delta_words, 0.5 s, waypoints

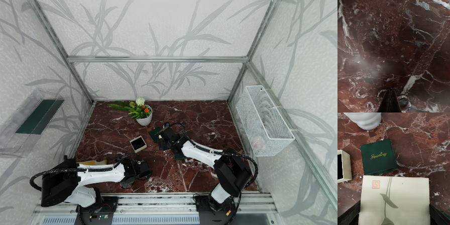R -4 803 434, -21 79 58, 96 4 29, 87. L -223 885 248, -23 93 27, 76 0 65, 2. Camera 905, 0 77 63, 100 0 0

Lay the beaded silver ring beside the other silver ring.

R right 0 close 2 L down 10 away 1 tipaway 1 close 2
